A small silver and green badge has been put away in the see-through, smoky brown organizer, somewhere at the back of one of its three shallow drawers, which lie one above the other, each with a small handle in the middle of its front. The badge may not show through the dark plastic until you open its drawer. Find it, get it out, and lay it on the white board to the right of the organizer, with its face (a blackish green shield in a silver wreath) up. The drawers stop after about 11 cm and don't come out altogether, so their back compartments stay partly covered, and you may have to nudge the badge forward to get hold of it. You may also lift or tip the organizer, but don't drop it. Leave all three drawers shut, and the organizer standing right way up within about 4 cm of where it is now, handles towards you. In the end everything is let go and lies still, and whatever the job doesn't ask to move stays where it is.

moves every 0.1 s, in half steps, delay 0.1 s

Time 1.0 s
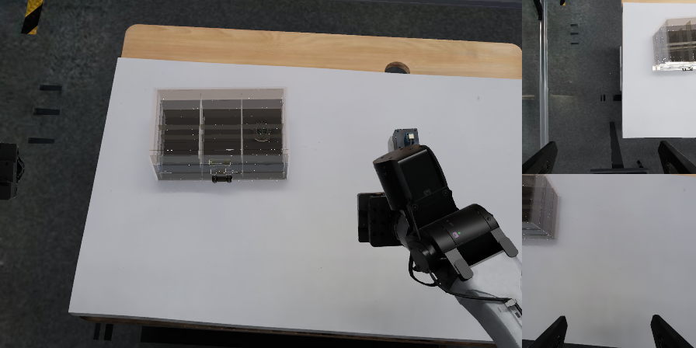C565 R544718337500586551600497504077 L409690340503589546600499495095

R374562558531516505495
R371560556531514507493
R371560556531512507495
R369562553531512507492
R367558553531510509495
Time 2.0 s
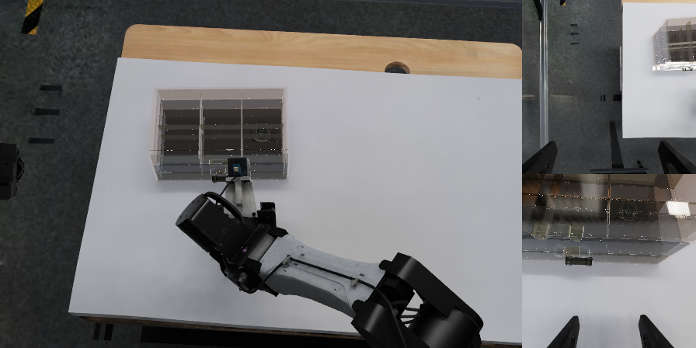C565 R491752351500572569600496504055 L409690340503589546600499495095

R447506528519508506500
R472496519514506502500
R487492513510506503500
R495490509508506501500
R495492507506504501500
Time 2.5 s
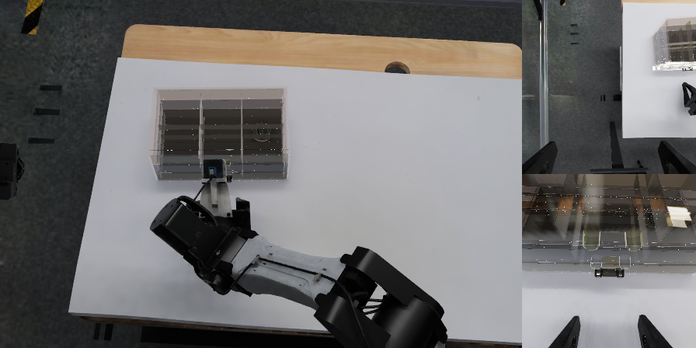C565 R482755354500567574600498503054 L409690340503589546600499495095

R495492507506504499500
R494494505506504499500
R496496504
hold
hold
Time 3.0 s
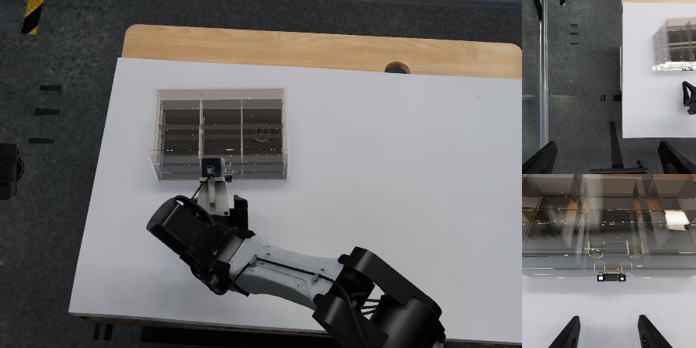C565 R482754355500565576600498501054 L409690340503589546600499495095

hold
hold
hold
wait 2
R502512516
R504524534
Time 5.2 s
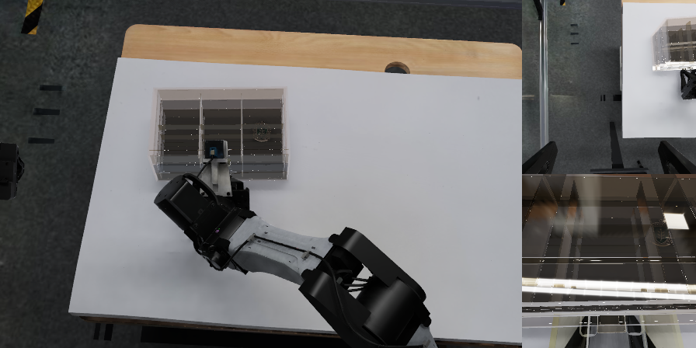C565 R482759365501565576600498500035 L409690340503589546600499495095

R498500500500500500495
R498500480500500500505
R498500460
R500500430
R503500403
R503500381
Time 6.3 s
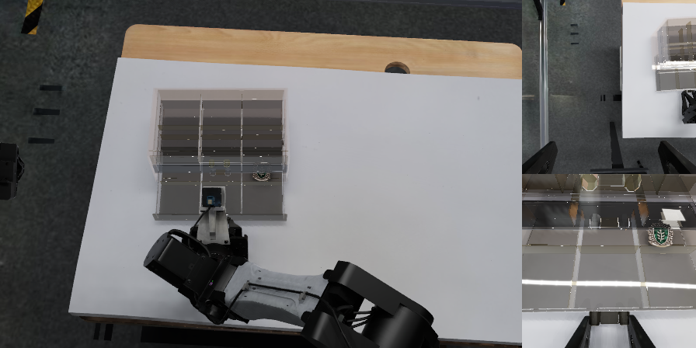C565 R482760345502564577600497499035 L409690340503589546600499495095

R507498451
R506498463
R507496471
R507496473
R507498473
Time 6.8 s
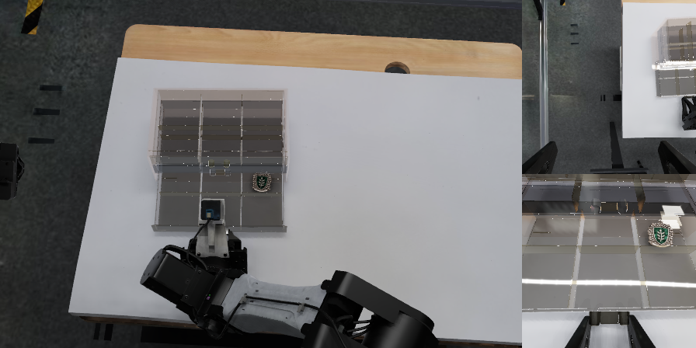C565 R482760341503564577600497499035 L409690340503589546600499495095

R507498473
R506498479
R507498489
R506498497
R506498499
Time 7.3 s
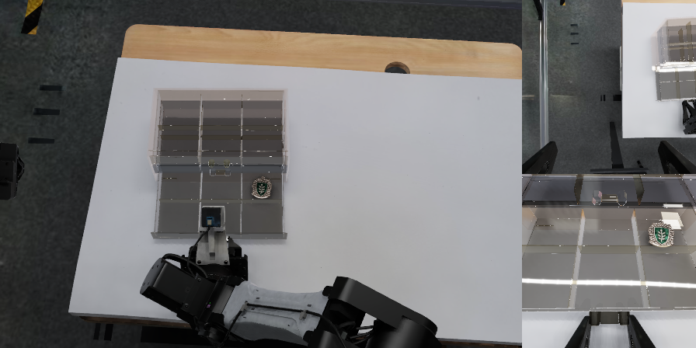C565 R482759338502564576600498500035 L409690340503589546600499495095

R504498500
R504498500
R504498502
hold
R502498502
hold
R500498502
R500498504
R500498502
R500498500500500500516
R500498498500502500516
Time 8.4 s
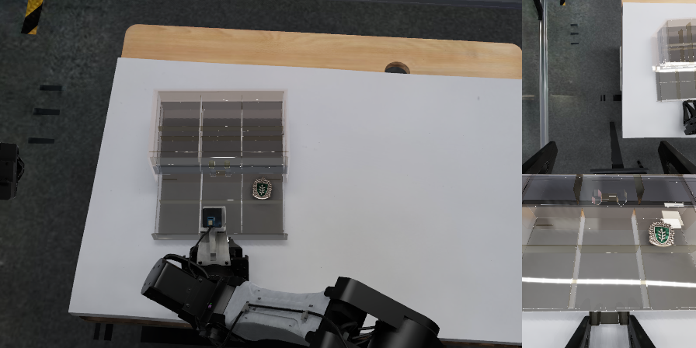C565 R482760337502565576600498500038 L409690340503589546600499495095

R501486488500502502511
R496474480
R503444494497502506500
R511424509489502505500
R540438550482502504500
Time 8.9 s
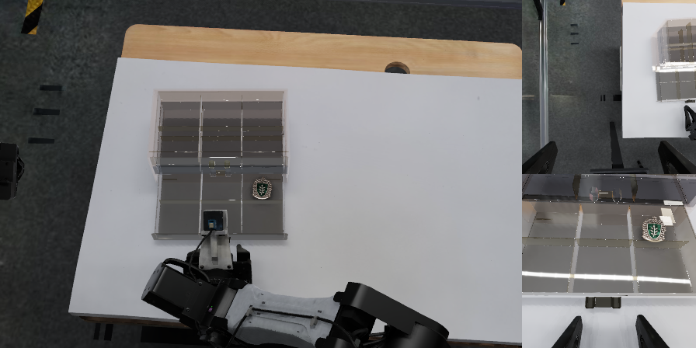C565 R484756334502568573600496501051 L409690340503589546600499495095

R558456586478504504500
R576486608476502501495
R572502609476498499495
R539510594478492502493
R509514585482488504500
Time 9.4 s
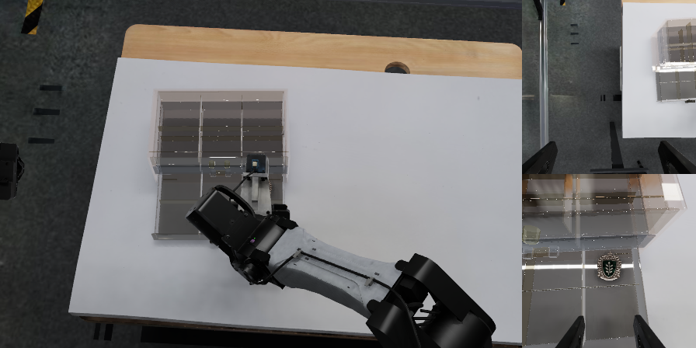C565 R500750350506579561600497495045 L409690340503589546600499495095

R489524568486488504500
R484540552488490499500
R487538530492492497500
R488526521
R490514517
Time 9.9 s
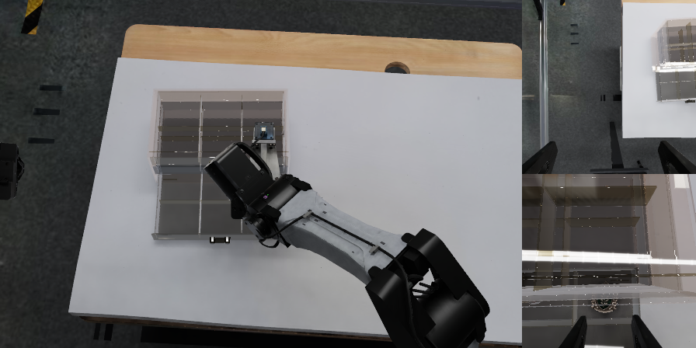C565 R501752359502584554600498499042 L409690340503589546600499495095

R490512519
R490510521
R492510519
R496506517
R497502510
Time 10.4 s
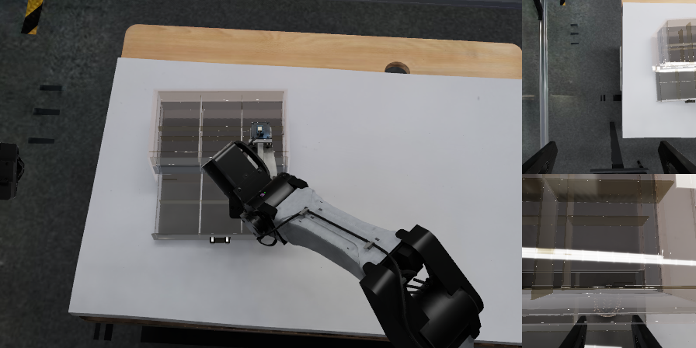C565 R500753360502585553600497501042 L409690340503589546600499495095

R497498508
R498496504
hold
hold
hold
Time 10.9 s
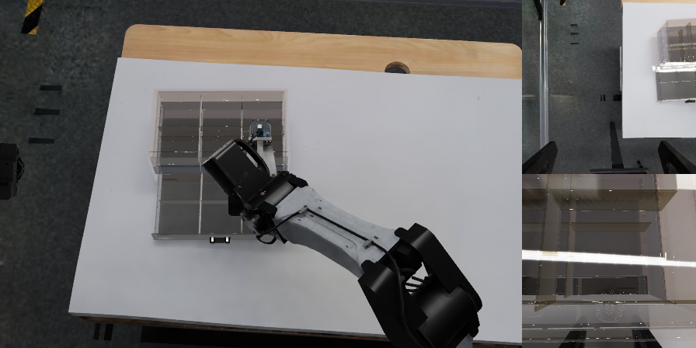C565 R500753361501584554600499501042 L409690340503589546600499495095

R504510500500504498500
R506518497500508498500
R506528501500506498500
R507532505502506500500
R503532508
R505532508
R508532503
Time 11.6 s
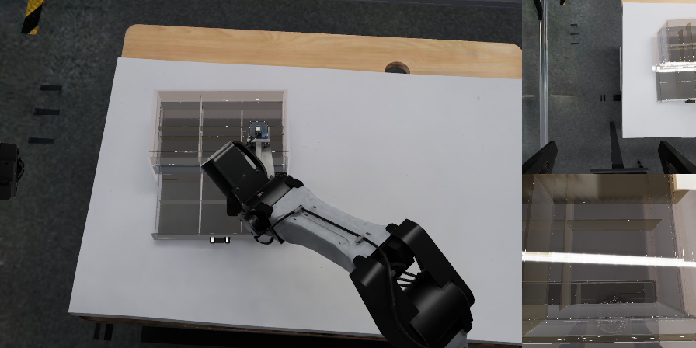C565 R499757363501583555600499500042 L409690340503589546600499495095

R508530499
R509526491
R510528483
R510526481
R508524481
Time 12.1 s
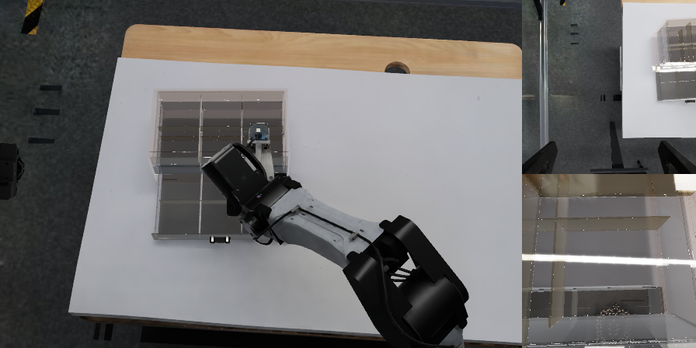C565 R499760364502583556600499499042 L409690340503589546600499495095

R504518485
R506518485
R506516485
R506516485
R506516485
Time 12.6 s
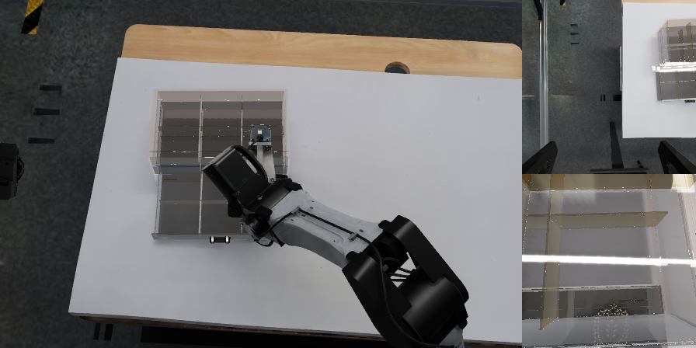C565 R499760364502582557600499498042 L409690340503589546600499495095

R506516483494500497500
R506516483492500497500
R506514483492500497500
R506514483492498497500
R504514483492498497500
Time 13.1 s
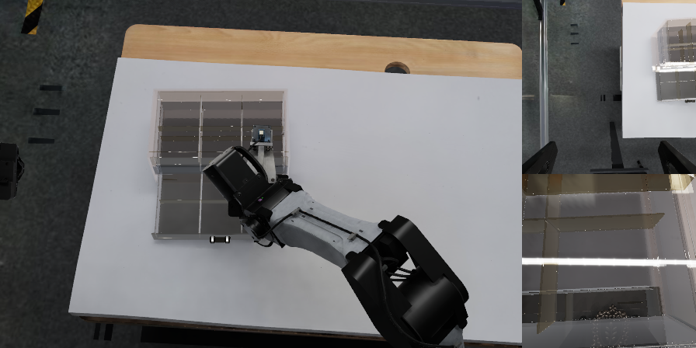C565 R500760364502582558600500496042 L409690340503589546600499495095

R504512485494498497500
R505510487494498497500
R505512487494498497500
R505510487494500497500
R505510487494500497500
R505510487494500497500
R505510487494500497500
R505510487494500497500
R505510489494498497500
R505510489494498497500
R505510489494500497500
R505510489494500497500
R505510489494498497500
R505510489494500497500
R505510489494498497495
R505510489494498497495
R503510490494498499493
R501510490
R501510490
R501510490
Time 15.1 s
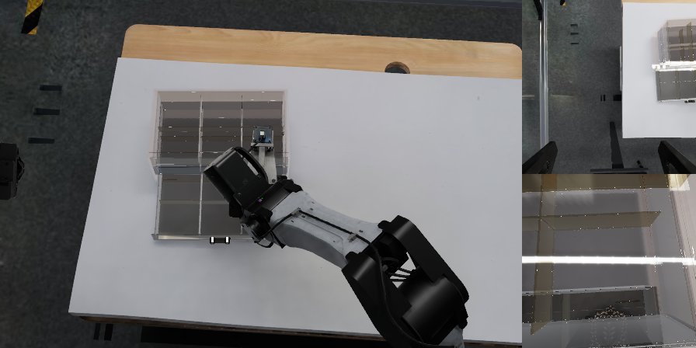C565 R500761364503582558600499496034 L409690340503589546600499495095

R501510490
R499510490
R499510490494498499495
R501510490494498499495
R501510490494498499495
R499510490496498498505
R499510490
R498496498500498502500
R494484505504500504500
R496480500494498501500
R498478496486498500500
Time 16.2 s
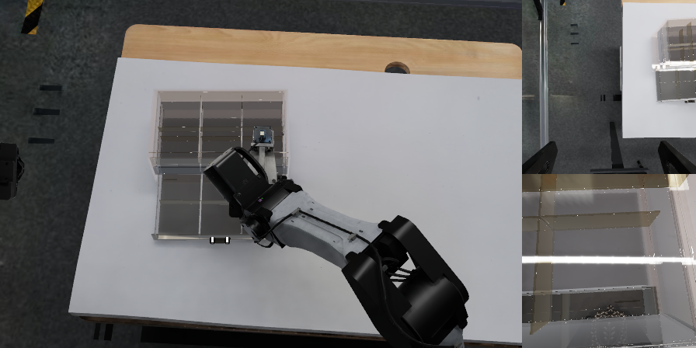C565 R500761364504582557600499496033 L409690340503589546600499495095

R497474494478498500500
R496474498474496501500
R495474507478498502500
R495474509482498504500
R495476509490498505500
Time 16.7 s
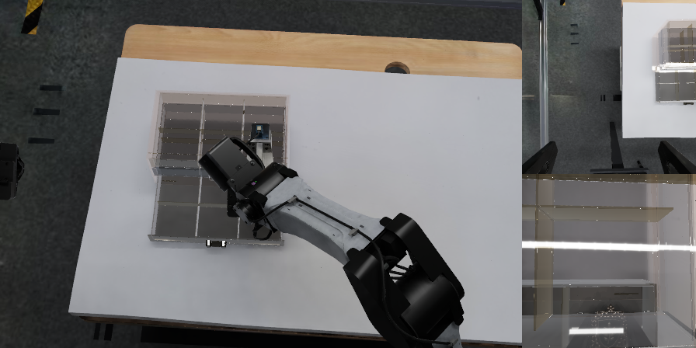C565 R500759360505590543600496497033 L409690340503589546600499495095

R495478511497498506500
R496480515
R496482515
R494482515
R496482515
R494482515
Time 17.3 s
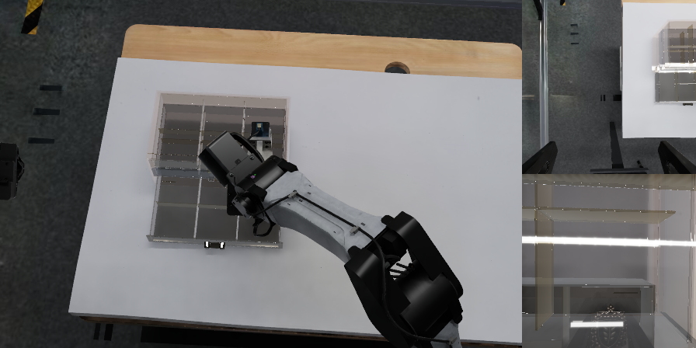C565 R500759359505592539600496497033 L409690340503589546600499495095

R496482515
R496484517506500503500
R494486517508500501500
R494486517508500501500
R494486517508500501500
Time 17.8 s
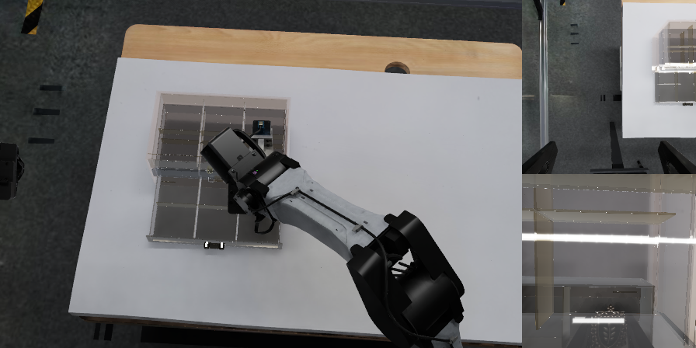C565 R500758359503593537600498497033 L409690340503589546600499495095

R494488517508500501500
R494488517508500503500
R494490517508500503500
R494490515508500503500
R496490515508502501500
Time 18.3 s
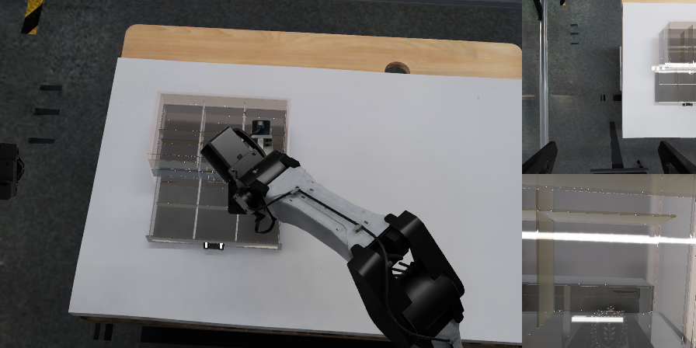C565 R500758359503593536600497498033 L409690340503589546600499495095

R495490513508502501500
R495490513508502501500
R495492511506502501500
R497494508
R496496504
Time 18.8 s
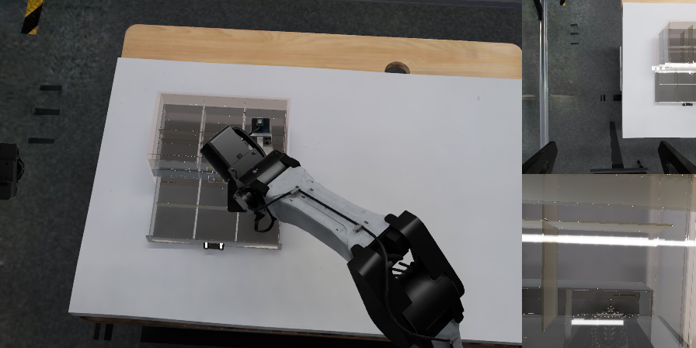C565 R500757360503592538600497498033 L409690340503589546600499495095

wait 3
R499500494
R499498490
R500498484
R502498480
R501498476
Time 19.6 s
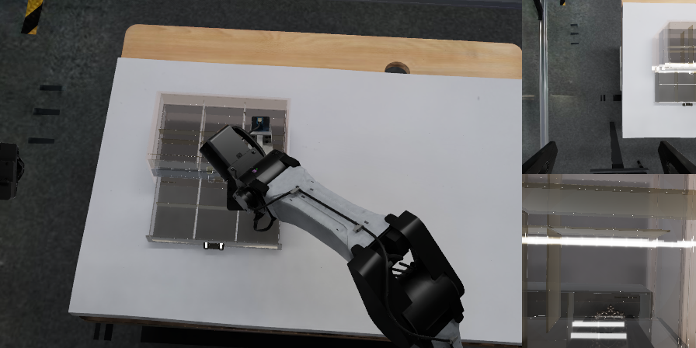C565 R500757360503592539600498497033 L409690340503589546600499495095

R501496472
R499490476
R500486484
R500488484
R502490484
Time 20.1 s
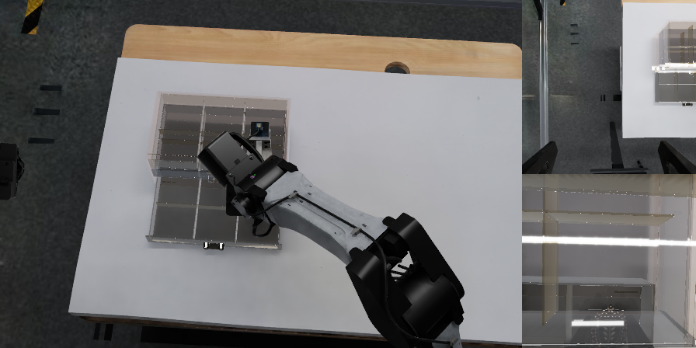C565 R499758359504592539600497497033 L409690340503589546600499495095

R502490484
R502490486
R502492486
R501498490
R503502494
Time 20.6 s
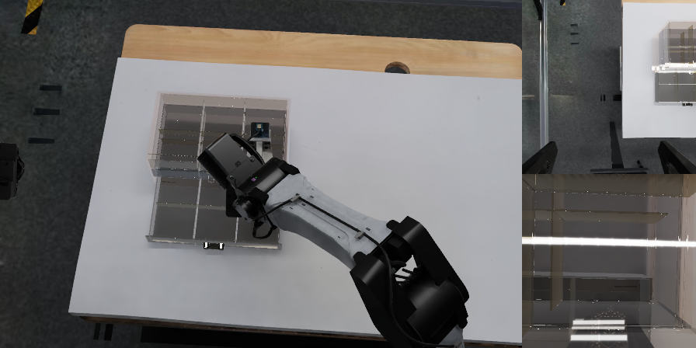C565 R499756357503592540600498497033 L409690340503589546600499495095

R504504496
R502504498
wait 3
R499488494
R499476490
R503456473508500501500
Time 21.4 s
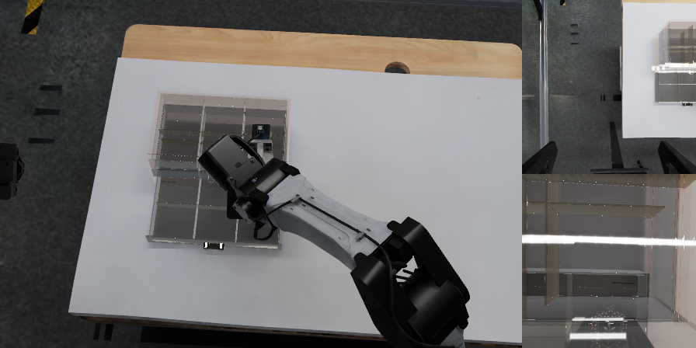C565 R500756356504592539600497497033 L409690340503589546600499495095

R504440459514498502500
R542448461520500502500
R578464477522504502500
R619490499524508499500
R639500519526510499500
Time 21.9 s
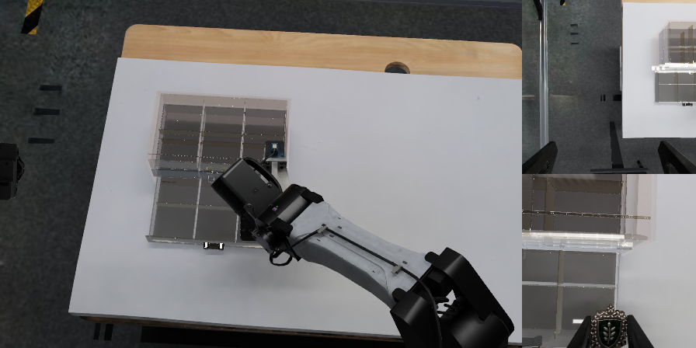C565 R508749346503590544600498498033 L409690340503589546600499495095

R623506561526508499500
R597506594524502499500
R554508629522496502500
R533520635514492500500
R511536616508490499500
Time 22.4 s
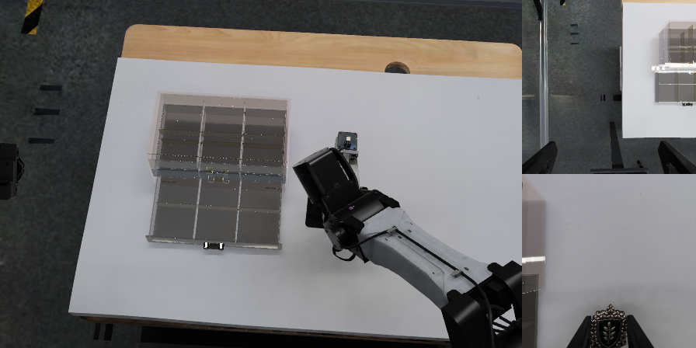C565 R532751356508585552599498489033 L409690340503589546600499495095

R497532599506490501500
R491530565506490503500
R491532547506492503500
R492536533504494502500
R495540525504496502500
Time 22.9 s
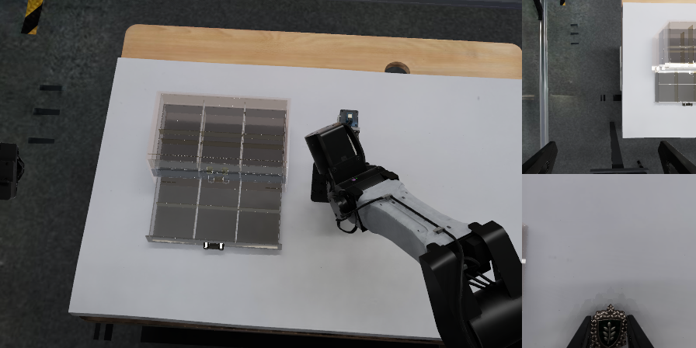C565 R534757368506585553600498492033 L409690340503589546600499495095

R496532521
R498524516
R500520514
R501522512
R503522510
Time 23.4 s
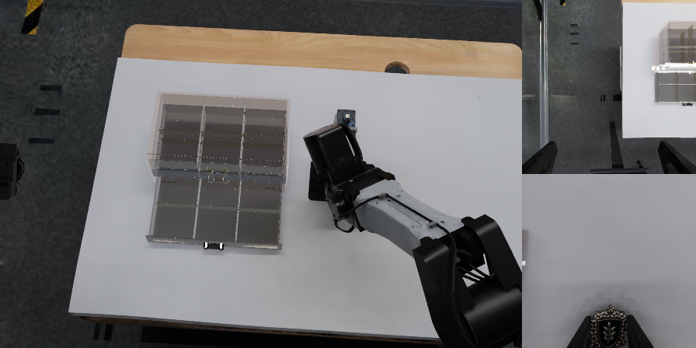C565 R533759370505584555600499492033 L409690340503589546600499495095

R503520506
R502510504
R500502502
hold
R502504500
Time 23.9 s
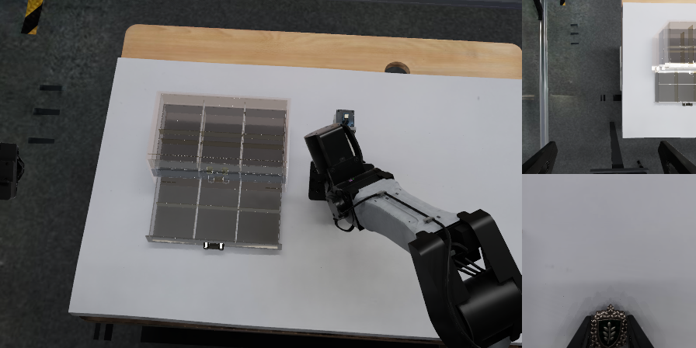C565 R533761371505584555600499493033 L409690340503589546600499495095

hold
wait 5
R502502498498500500521
R502502498500500500521
R500502498498500500513
R498502496
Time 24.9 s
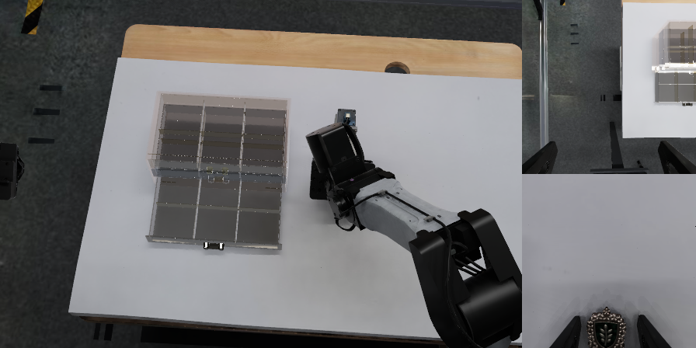C565 R533762371505583555600499493053 L409690340503589546600499495095

R498502496
R498502496
R497482490
R498460486
R491446455500500500500
R484430427
R466430395508500501500
